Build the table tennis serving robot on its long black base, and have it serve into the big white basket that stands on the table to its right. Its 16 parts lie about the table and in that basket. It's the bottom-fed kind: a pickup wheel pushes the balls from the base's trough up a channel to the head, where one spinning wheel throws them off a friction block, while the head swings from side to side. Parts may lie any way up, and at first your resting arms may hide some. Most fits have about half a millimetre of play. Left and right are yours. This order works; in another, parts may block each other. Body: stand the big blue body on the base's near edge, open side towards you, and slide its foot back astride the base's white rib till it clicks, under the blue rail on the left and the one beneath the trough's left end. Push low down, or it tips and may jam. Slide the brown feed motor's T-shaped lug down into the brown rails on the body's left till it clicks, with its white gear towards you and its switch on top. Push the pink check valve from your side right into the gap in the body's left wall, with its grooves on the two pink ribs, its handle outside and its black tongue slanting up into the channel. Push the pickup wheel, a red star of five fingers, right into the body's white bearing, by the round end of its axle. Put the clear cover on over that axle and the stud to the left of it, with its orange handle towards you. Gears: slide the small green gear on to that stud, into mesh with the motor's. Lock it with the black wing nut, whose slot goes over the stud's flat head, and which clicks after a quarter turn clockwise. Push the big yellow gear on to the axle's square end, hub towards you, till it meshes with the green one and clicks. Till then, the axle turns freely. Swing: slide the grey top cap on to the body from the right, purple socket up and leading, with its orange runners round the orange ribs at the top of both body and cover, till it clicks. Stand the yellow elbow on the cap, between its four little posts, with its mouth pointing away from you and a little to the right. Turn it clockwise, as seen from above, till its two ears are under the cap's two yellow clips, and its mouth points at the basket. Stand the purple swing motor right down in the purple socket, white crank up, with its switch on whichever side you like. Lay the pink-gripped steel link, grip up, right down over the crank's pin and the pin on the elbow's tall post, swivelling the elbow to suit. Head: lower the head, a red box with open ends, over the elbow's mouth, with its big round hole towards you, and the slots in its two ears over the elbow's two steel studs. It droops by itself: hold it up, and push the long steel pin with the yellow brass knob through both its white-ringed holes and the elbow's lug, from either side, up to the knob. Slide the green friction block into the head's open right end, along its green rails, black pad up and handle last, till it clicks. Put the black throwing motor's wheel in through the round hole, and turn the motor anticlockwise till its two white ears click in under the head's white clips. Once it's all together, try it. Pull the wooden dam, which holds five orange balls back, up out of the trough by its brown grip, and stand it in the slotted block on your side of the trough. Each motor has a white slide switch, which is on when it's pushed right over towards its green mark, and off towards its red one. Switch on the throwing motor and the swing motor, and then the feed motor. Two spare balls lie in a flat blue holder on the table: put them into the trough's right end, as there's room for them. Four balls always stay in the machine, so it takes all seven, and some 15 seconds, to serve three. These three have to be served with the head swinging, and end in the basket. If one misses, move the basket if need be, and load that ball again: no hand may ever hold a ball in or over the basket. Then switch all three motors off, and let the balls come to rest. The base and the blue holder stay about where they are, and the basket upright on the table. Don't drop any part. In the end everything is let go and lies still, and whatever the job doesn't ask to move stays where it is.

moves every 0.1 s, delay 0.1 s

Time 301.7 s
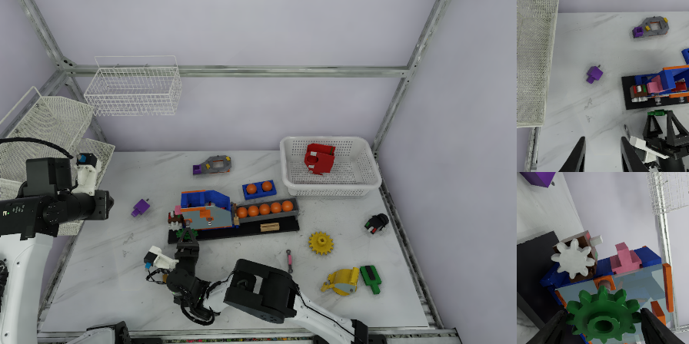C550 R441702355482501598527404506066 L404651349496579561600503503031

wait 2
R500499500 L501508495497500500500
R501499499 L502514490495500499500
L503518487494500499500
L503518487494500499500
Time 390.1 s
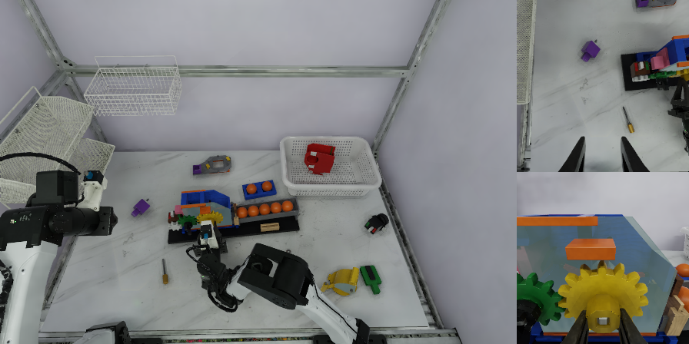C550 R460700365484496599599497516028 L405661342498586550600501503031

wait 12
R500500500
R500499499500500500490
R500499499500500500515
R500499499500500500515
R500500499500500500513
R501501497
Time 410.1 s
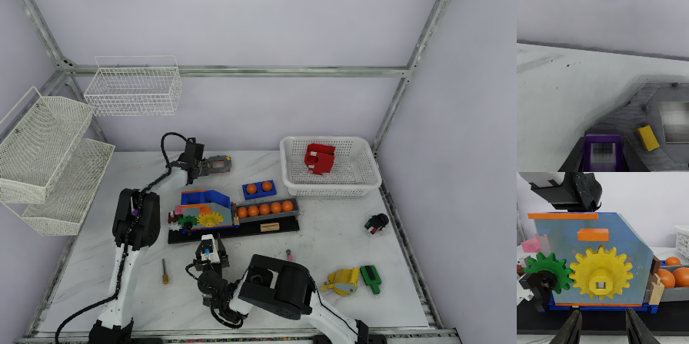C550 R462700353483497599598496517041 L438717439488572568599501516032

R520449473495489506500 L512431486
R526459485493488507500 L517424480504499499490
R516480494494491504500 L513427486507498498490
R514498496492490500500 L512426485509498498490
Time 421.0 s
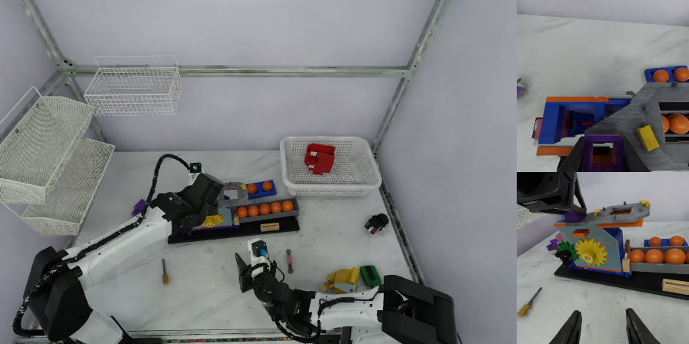C550 R488687335449520584586517548041 L458679373489571569599502513032

hold
L502499500
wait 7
L500498500
hold
hold
hold
hold
hold
L497499499
L494499499
L492500499
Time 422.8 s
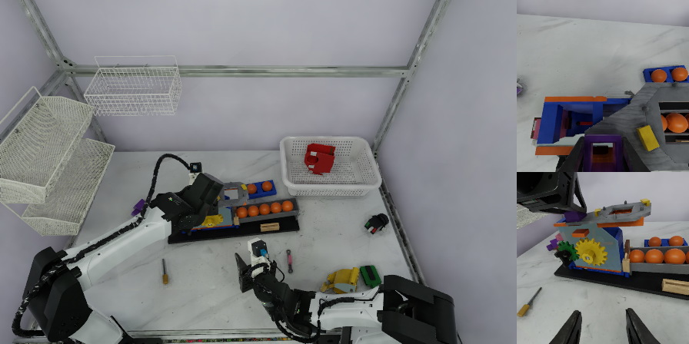C550 R488687335449520584586517548041 L458678373491571570599500513032

L493502499
L496505499
L499506499
L499506499
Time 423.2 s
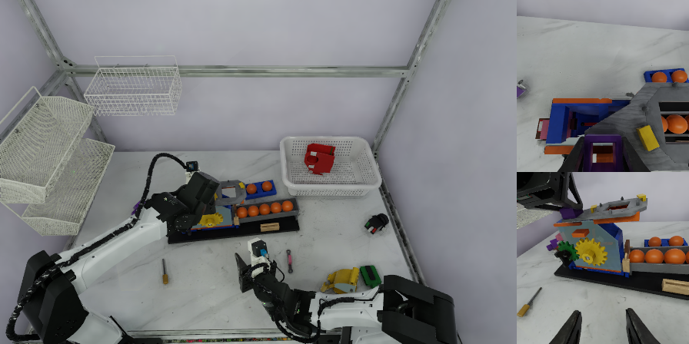C550 R488687335449520584586517548041 L456677373491571570599500513032

L499506499
L499506499
L499505500
L500504500
L500503500
L500503500
L500503500
L500503500
L500503500
L500503500
L500503500
L500503500
L500503500
L500502500
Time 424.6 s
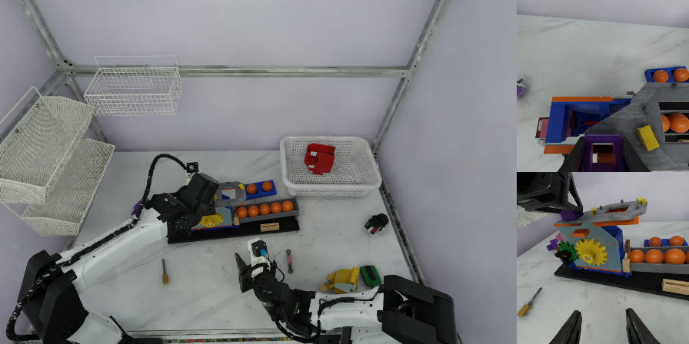C550 R488687335449520584586517548041 L456678372491571570599500513032

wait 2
L499501500
L498501500
L497500500500500501490
L496499500
L495498500500500502490
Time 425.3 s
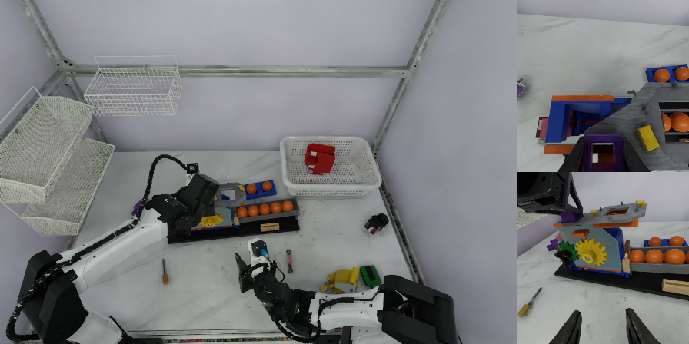C550 R488687335449520584586517548041 L456679372490571570599501513032

L495498500
L496498500
L496498500
L496498499
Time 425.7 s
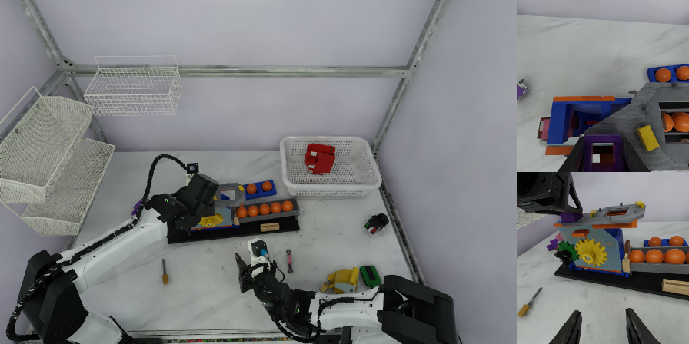C550 R488687335449520584586517548041 L456679372490571569599502512032

L496498499
L496498499
L496498499
L496498499
L497498499
L498498499
L498498499
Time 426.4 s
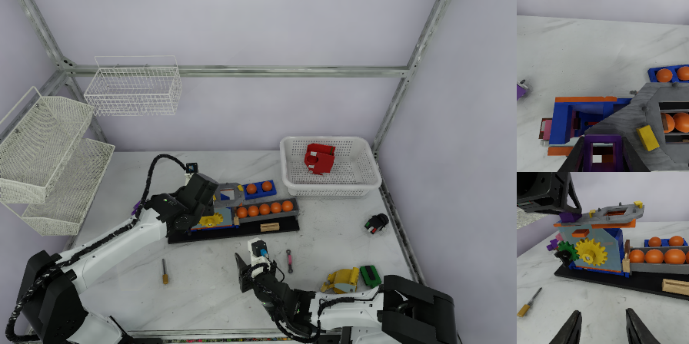C550 R488687335449520584586517548041 L455679372490571570599502512032

L499498499
L499499499
L499499499
L499499499
L499499499
L499498499
L499499499
L499499499
L499499499
L496499499
L493499498
L492500498500499499490
L491500498
L493501499
L495501499
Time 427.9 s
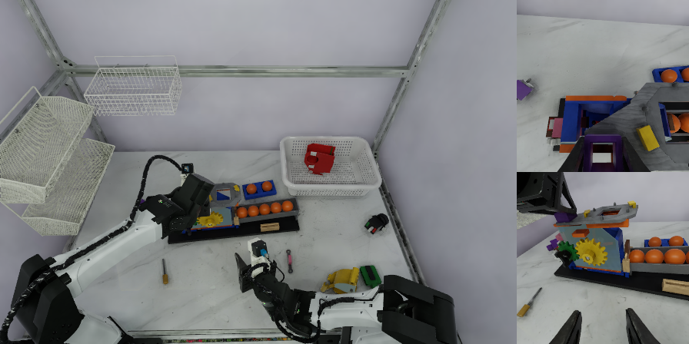C550 R488687335449520584586517548041 L451679372488571569599503514032

hold
L502501501
L504501501
L504501501
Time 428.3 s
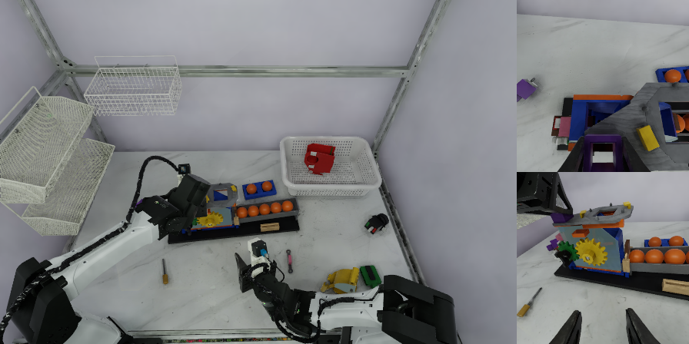C550 R488687335449520584586517548041 L450679371488571569599503514032

L504501501
L504501501
L504501501
L504501501
L503501501
L502500501
hold
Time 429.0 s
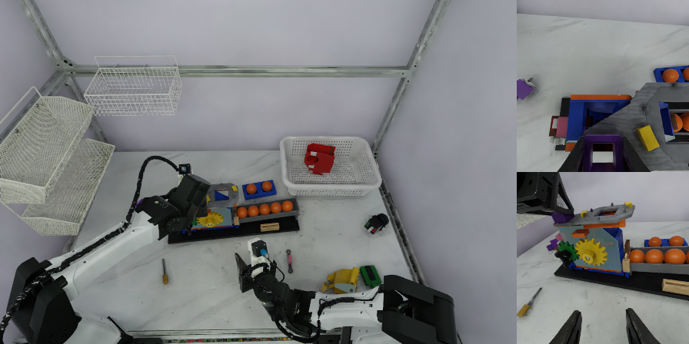C550 R488687335449520584586517548041 L451679371489571569599502514032

hold
L500500501
L498500500
L497500500
L496500500
L496499500500500501490
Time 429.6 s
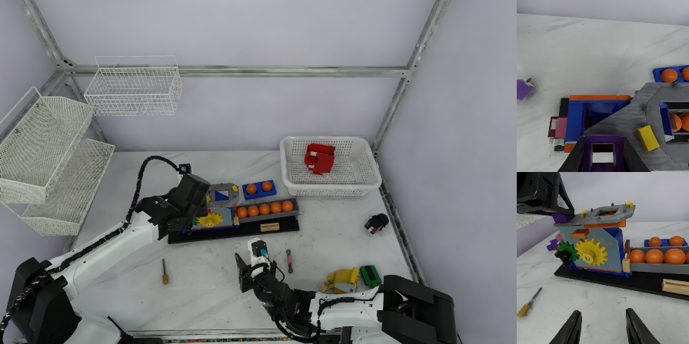C550 R488687335449520584586517548041 L451679372490571570599501513032

L495499499
L495499499
L496499499
L496499499
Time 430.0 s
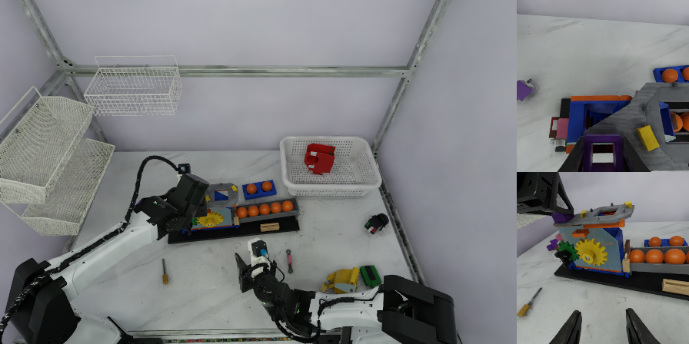C550 R488687335449520584586517548041 L450679372490571570599501513032

L497499499
L497499499
L497499499
L497499499
L497499499
L498500499
L498500499
hold
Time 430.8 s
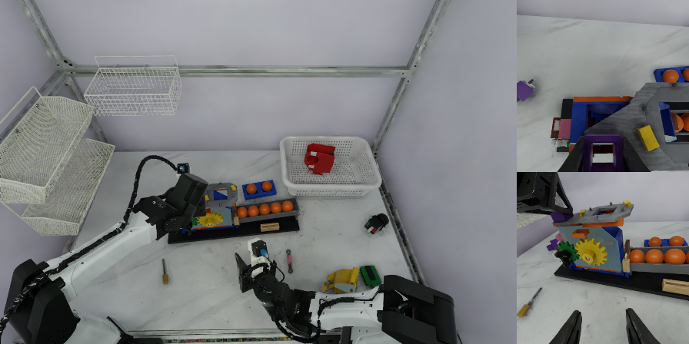C550 R488687335449520584586517548041 L450678372490571570599501513032

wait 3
L497501498
L494502498500500499490
L494502498
L497500500
L502500501
L504501501
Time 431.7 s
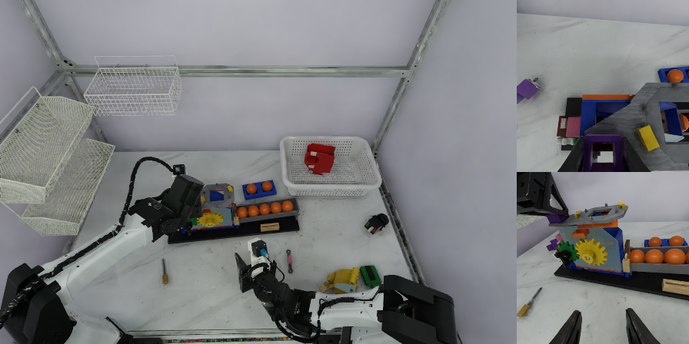C550 R488687335449520584586517548041 L447679371489571570599501514032

L503501501
L503501502
L503501502
L503500501
L504501501
L504500502
L504501501
L504500501
L503501501
L502500501
L501500501500501500490
hold
L500500501
L499500500500500501490
L498500500
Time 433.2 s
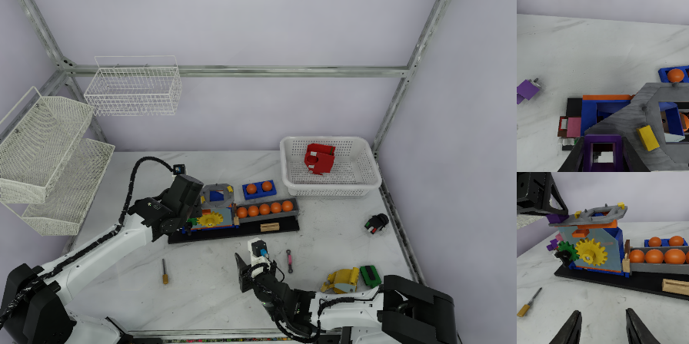C550 R488687335449520584586517548041 L447679371489571570599502513032

hold
hold
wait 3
L494500499
L487500499
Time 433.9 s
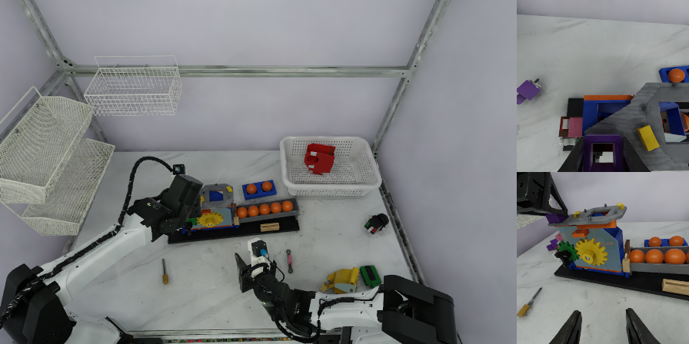C550 R488687335449520584586517548041 L446678371489571570599502513032

L482500498
L482501498
L485501498500501499490
L485501499
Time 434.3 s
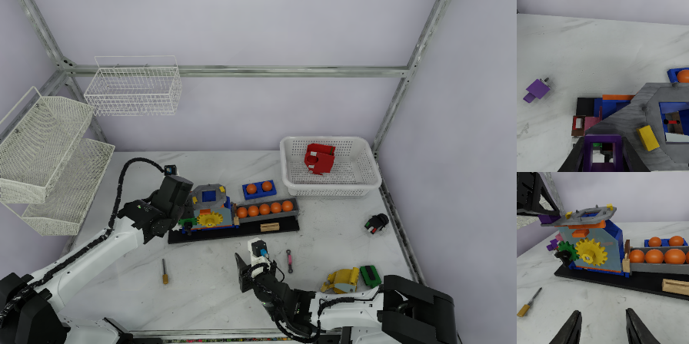C550 R488687335449520584586517548041 L439678370488571569599502515032

L485501499
L485501499
L487501499500501499490
L489501500
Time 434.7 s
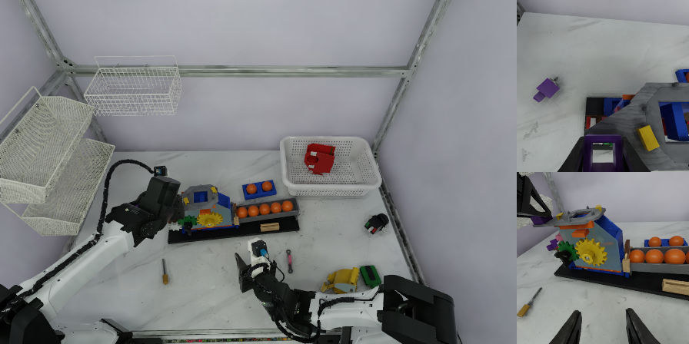C550 R488687335449520584586517548041 L434678369488571569599502515032

L491501500
L494500500
L494500500
L491500500
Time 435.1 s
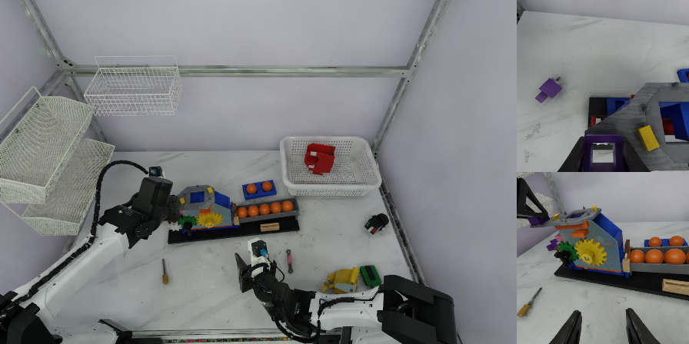C550 R488687335449520584586517548041 L432679369490571569599500514032

L491500499
L489499499
L487499498
L487499498
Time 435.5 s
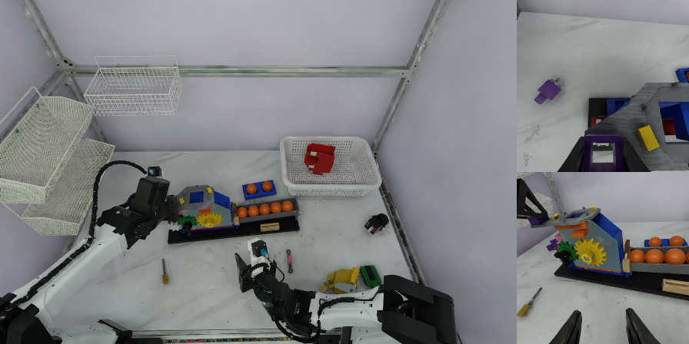C550 R488687335449520584586517548041 L431679369492571570599500512032

L488499497500497501490
L488499497500497501490
L488499497500496501490
L488499497499496501490
